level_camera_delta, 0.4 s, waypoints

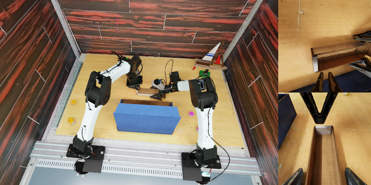R 97 871 572, -89 45 6, 7 0 100, 70. L 5 827 572, 33 94 -6, 94 -33 -4, 9. Camera 883, 1 84 55, 100 -1 0

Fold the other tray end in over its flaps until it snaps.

R502468499500500500501 L524493504501500475491
